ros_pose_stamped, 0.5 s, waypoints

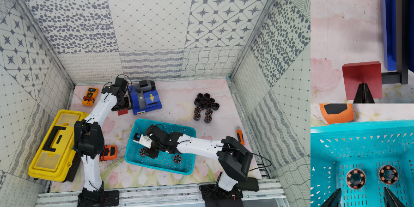R 221 59 93, 21 53 -82, 94 -34 3, 63. L 466 199 114, 29 6 -95, 14 -99 -2, 2. Camera -108 22 995, 56 -2 -83, -6 -100 -1
right_pose: {position: {x: 0.2208, y: 0.0591, z: 0.0934}, orientation: {x: -0.779, y: -0.552, z: -0.251, w: 0.161}}
right_gripper: {position: 0.0626}
left_pose: {position: {x: 0.4664, y: 0.1990, z: 0.1139}, orientation: {x: -0.986, y: -0.067, z: -0.150, w: 0.018}}
left_gripper: {position: 0.0021}

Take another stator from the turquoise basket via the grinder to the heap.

right_pose: {position: {x: 0.2160, y: 0.0786, z: 0.0856}, orientation: {x: -0.779, y: -0.550, z: -0.260, w: 0.155}}
right_gripper: {position: 0.0627}
left_pose: {position: {x: 0.4663, y: 0.1991, z: 0.1139}, orientation: {x: -0.986, y: -0.067, z: -0.149, w: 0.018}}
left_gripper: {position: 0.0019}
